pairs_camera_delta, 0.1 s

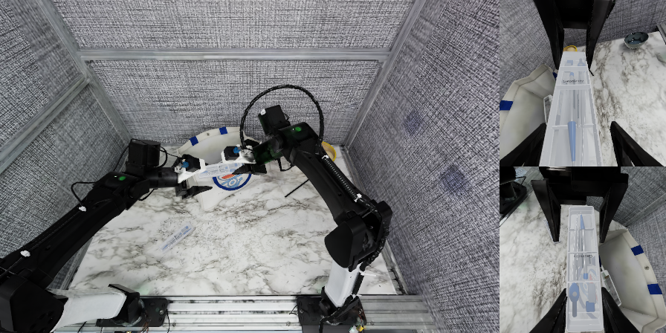R -46 0 642, -78 34 53, -21 -94 28, 37. L -139 31 644, 82 0 58, 22 92 -32, 74. Camera 795, 0 -64 -77

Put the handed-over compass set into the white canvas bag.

R: position x=-2 y=+6 z=+11 rotation rx=-2.3 ry=+0.5 rz=-0.3 grip=-37 | L: position x=+4 y=-7 z=-1 rotation rx=+0.4 ry=+0.6 rz=+0.2 grip=-1
